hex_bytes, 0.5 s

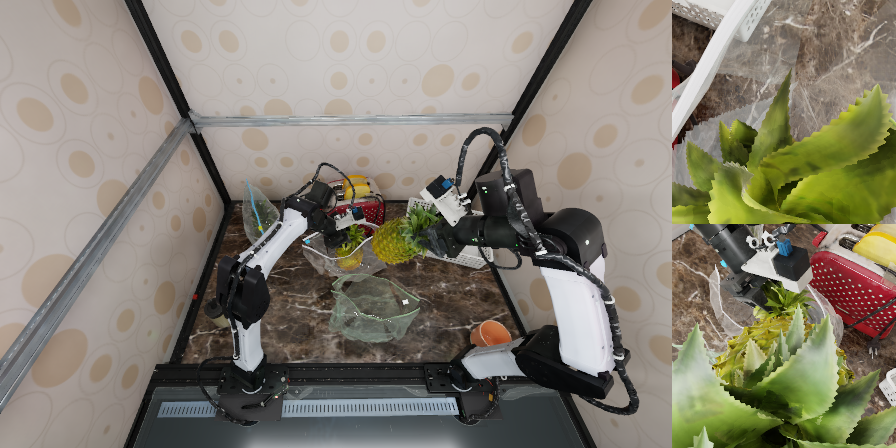R 198 440 349, -53 67 52, 70 0 71, 55. L 43 664 491, 66 75 10, 13 2 -99, 47. Camera 886, 0 77 64, 100 0 0

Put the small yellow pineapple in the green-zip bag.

800800800800800800D71A2C7FC404A248205A3FBE
